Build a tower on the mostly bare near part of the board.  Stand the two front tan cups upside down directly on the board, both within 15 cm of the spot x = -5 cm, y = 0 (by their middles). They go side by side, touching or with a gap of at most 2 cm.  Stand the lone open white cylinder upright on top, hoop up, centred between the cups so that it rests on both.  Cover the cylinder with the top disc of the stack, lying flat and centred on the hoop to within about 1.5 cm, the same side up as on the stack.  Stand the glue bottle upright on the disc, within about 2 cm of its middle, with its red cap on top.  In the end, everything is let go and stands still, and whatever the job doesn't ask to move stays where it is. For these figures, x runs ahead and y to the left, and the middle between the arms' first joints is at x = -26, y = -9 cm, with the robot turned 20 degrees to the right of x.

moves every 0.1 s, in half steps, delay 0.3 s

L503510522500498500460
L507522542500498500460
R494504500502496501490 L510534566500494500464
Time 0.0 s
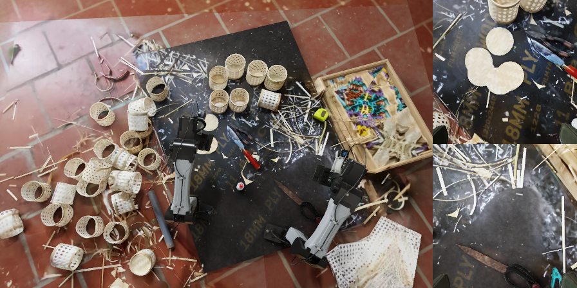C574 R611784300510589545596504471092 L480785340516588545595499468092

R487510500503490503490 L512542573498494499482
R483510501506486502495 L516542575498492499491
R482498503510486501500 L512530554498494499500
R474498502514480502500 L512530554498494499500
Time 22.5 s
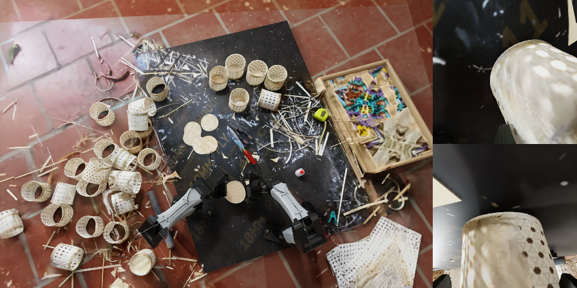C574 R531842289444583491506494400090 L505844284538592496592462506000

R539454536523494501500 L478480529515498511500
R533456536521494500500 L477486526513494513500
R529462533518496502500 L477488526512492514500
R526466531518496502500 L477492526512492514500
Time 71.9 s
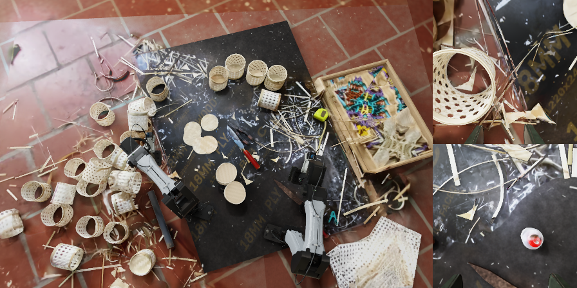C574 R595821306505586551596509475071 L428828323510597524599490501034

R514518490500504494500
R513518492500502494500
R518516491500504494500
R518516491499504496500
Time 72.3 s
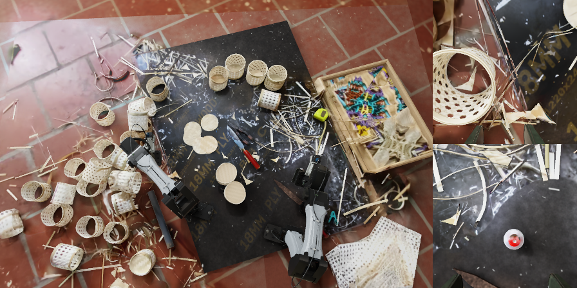C574 R599821305510584553596506471071 L428828323510597524599490501034

R518516491501504496500
R513516492
R506516494
R501516496
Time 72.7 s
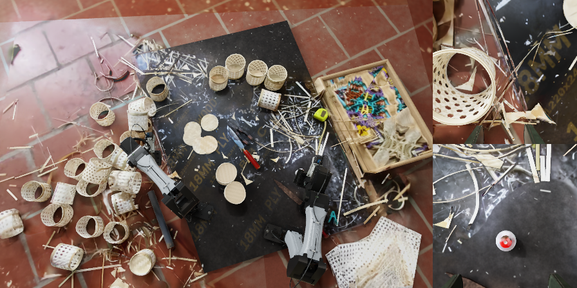C574 R602821304514583555595505469071 L428828323510597524599490501034

R499518497
R499516497
R499516497
R499512497
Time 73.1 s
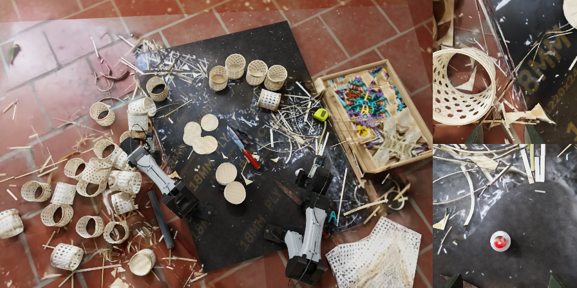C574 R603821303515582555595504468071 L428828323510597524599490501034

R500508500
R500506500
hold
hold
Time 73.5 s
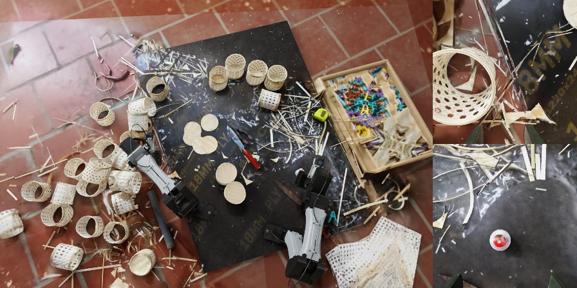C574 R603823303515582555595504469071 L428828323510597524599490501034

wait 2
L498514508
L493530515
L493556521
L499576523495500496500
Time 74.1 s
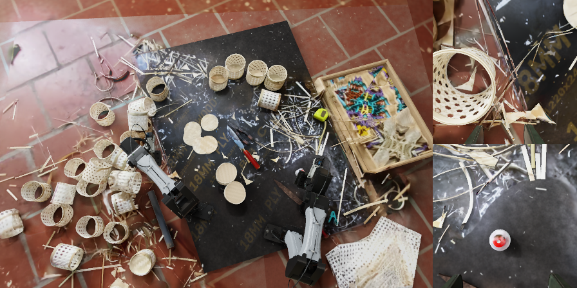C574 R603823303515582555595504469071 L427828324509596525600491501034

L504560514494500494500
L512552502494500494500
L512548502
L513544498
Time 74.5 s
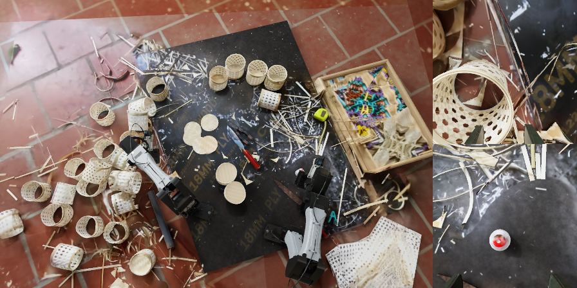C574 R603823303515583554595504469071 L424838328508596525600491501034

L516538497495500496500
L513522498497500497466
L513512498497500497466
L513508498497500497490
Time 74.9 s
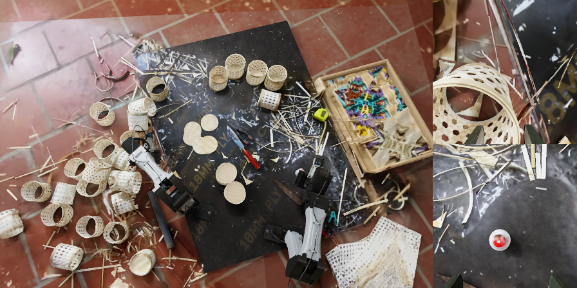C574 R603823303515583554595504469071 L424844328508596525600491502034

L515508501497502497493
L515508499497502497493
L513508498497502497493
L507488504503500499493
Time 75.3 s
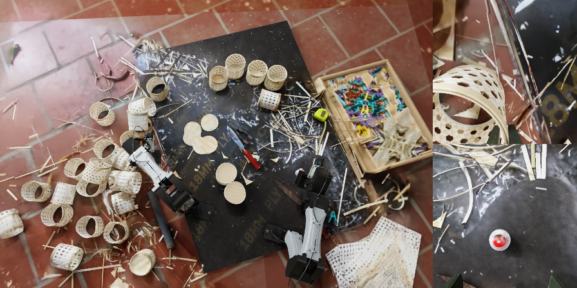C574 R603823303515583554595504469071 L424845328508597525600491502008

L503468509506500502493
L515432505503502499493
L526396504501502498493
L536392520507506504493
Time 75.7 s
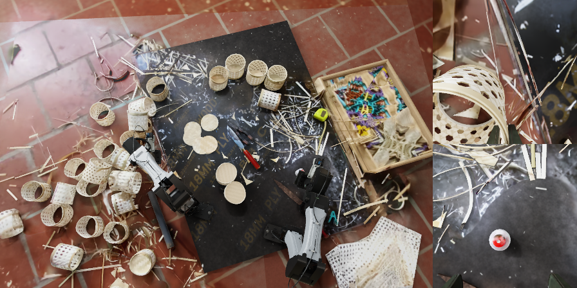C574 R603823303515583554595504469071 L424845328507597524600492502008

L544404533515506511493
L560424528512508508493
L546442519509504505493
L546444519510502508493
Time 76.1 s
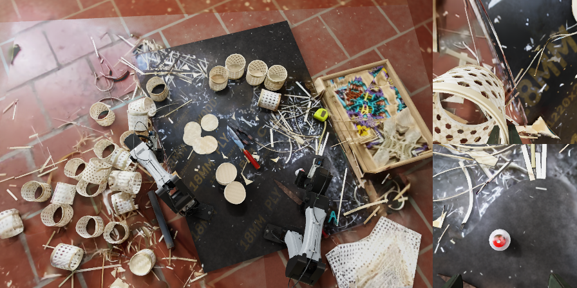C574 R603823303515583554595504469071 L432835328512597520599488498008

L554440522510502508493
L567434522510504508493
L545442517510502508493
L544442519510500508493
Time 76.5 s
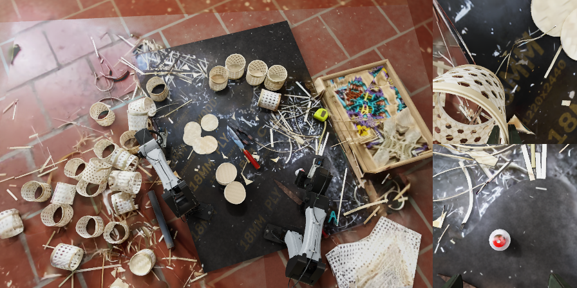C574 R603823303515583554595504469071 L443830330514597519599487492008

L553440519510502508493
L567436522510504508493
L547440517513500506493
L546442515511498506493
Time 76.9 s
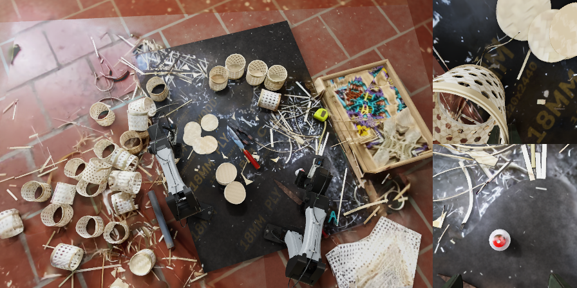C574 R603823303515583554595504469071 L455826332515597517598487487008

L553440513511500506493
L566436517511504506493
L548442515511500506493
L548444507511498506493
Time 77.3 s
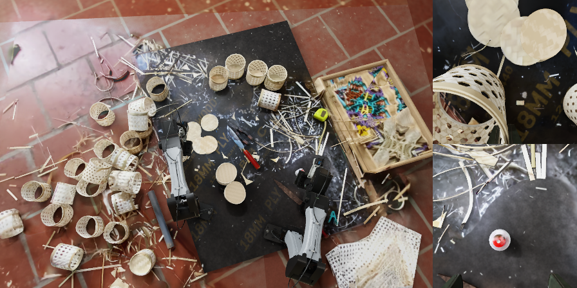C574 R603823303515583554595504469071 L465822333515597517598488482008

L554446496511500506493
L568442493511502504493
L544446495512498502493
L541444490514498502493
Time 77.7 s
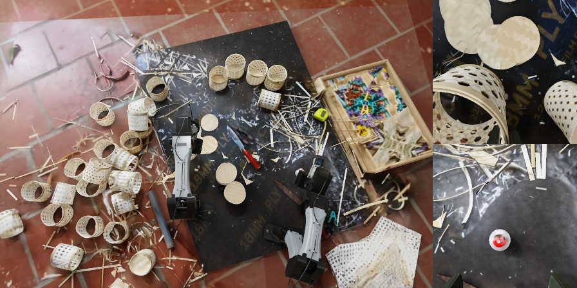C574 R603823303515583554595504469071 L477817334515598516597489477008

L549444480512500502493
L564440472512504502493
L546444481515500501493
L543448478515498501493
